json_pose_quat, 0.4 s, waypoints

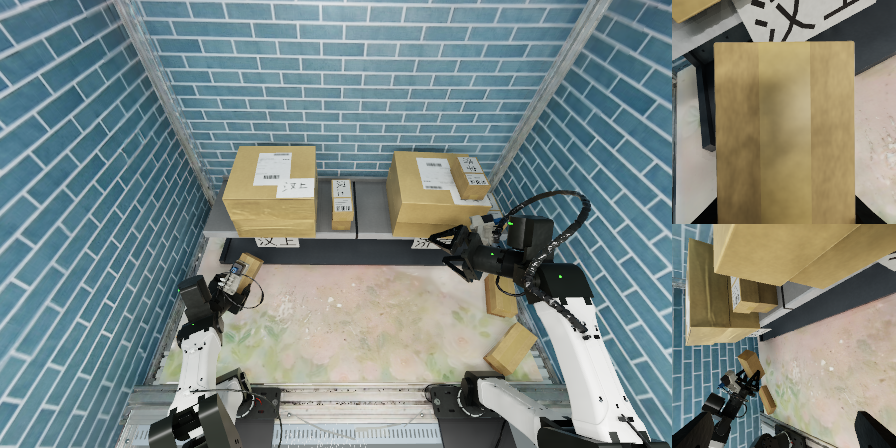R 272 -196 336, 58 63 -51, -11 -57 -82, 91. L 292 346 131, 83 -17 -53, -36 -89 -28, 60. Camera -103 70 881, 64 -2 -77, -1 -100 2
{"right": {"position": [0.272, -0.196, 0.336], "rotation": [0.427, -0.850, 0.187, -0.246], "gripper": 0.091}, "left": {"position": [0.292, 0.346, 0.131], "rotation": [0.035, -0.844, 0.234, -0.481], "gripper": 0.060}}

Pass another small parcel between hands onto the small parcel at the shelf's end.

{"right": {"position": [0.230, -0.129, 0.300], "rotation": [0.621, -0.746, 0.241, -0.011], "gripper": 0.092}, "left": {"position": [0.295, 0.226, 0.188], "rotation": [0.037, -0.644, 0.456, -0.613], "gripper": 0.019}}
